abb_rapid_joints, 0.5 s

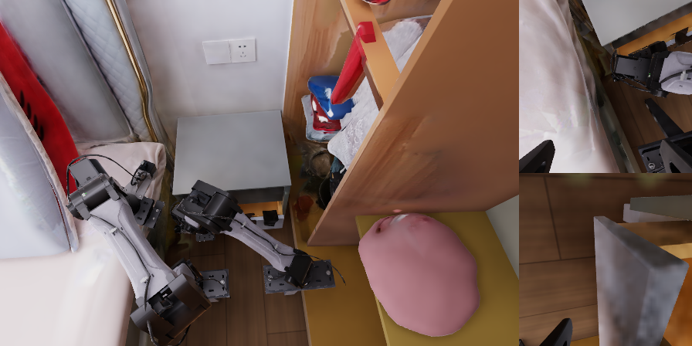R joints 57 149 75 -10 12 -34, 240 152 -205, 21 -3 -98, 98 0 21, 57. L joints 35 63 69 -79 12 59, 185 255 207, 33 0 -95, -40 -91 -14, 91. Camera -111 -44 903, 47 -2 -88, -8 -100 -2
T_ROB_R: MoveAbsJ [56.7,148.9,74.9,-9.6,11.6,-34.3], vmax, fine, tool0;
T_ROB_R: g_MoveTo 56.7;
T_ROB_L: MoveAbsJ [35.5,63.0,68.9,-79.4,11.6,59.2], vmax, fine, tool0;
T_ROB_L: g_MoveTo 90.6;

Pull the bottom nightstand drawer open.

T_ROB_R: MoveAbsJ [61.1,146.0,71.3,-16.9,-1.5,-29.2], vmax, fine, tool0;
T_ROB_R: g_MoveTo 56.3;
T_ROB_L: g_MoveTo 92.0;
